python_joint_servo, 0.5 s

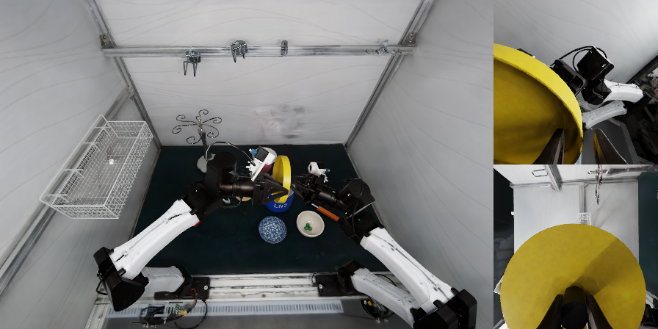R joints 23 51 41 19 -39 97, 240 -82 360, 44 89 10, 1 11 -99, 23. L joints -45 73 76 -14 44 -25, 180 -42 402, -1 -99 -13, -84 -6 54, 29. Camera -131 64 888, 64 -1 -77, -2 -100 0
right.servo_j([0.408, 0.896, 0.707, 0.329, -0.689, 1.701])
right.gripper.move(0.023)
left.servo_j([-0.791, 1.281, 1.324, -0.243, 0.776, -0.443])
left.gripper.move(0.029)

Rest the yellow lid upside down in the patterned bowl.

right.servo_j([0.406, 0.897, 0.708, 0.328, -0.691, 1.701])
right.gripper.move(0.013)
left.servo_j([-0.792, 1.282, 1.326, -0.235, 0.775, -0.455])
left.gripper.move(0.000)
